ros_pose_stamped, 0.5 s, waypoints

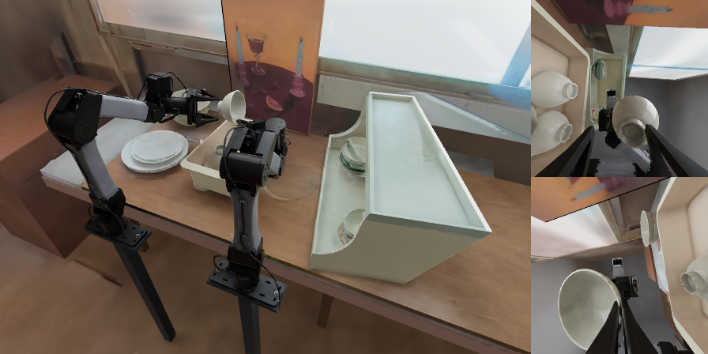R 384 -28 247, 43 90 6, -17 15 -97, 6. L 399 72 270, 44 -89 -11, 9 -8 99, 70. Camera -409 -481 850, 67 31 -68, 41 -91 -1
right_pose: {position: {x: 0.3839, y: -0.0279, z: 0.2473}, orientation: {x: -0.647, y: 0.224, z: -0.083, w: 0.725}}
right_gripper: {position: 0.0057}
left_pose: {position: {x: 0.3992, y: 0.0716, z: 0.2698}, orientation: {x: 0.723, y: 0.183, z: 0.137, w: 0.652}}
left_gripper: {position: 0.0697}

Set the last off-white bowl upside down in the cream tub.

right_pose: {position: {x: 0.3875, y: -0.0262, z: 0.2653}, orientation: {x: -0.615, y: 0.204, z: -0.116, w: 0.753}}
right_gripper: {position: 0.0000}
left_pose: {position: {x: 0.3890, y: 0.0845, z: 0.3058}, orientation: {x: 0.658, y: 0.170, z: 0.144, w: 0.719}}
left_gripper: {position: 0.0705}
